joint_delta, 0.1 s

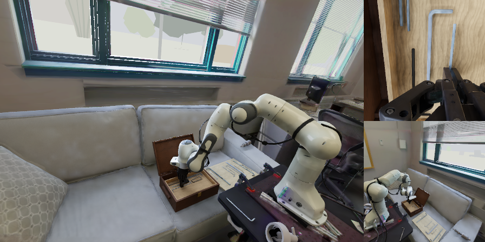R joints 22 75 5 -91 -19 161 -46, 487 273 77, -8 -4 -100, -100 5 8, 3. Camera -196 864 991, 73 -53 -43, -52 -84 16

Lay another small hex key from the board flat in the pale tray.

R504513498525499490491497
